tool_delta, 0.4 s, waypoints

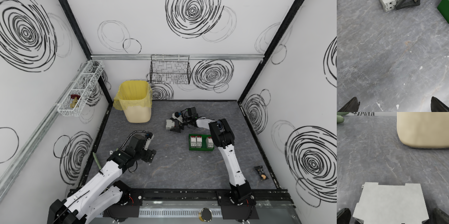R 27 866 612, -94 35 3, 3 0 100, 93. L -113 753 352, 32 77 55, 87 -1 -49, 81. Camera 888, 0 76 65, 100 0 0

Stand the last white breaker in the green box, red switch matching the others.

R499500500499500501458 L500500500500501500499
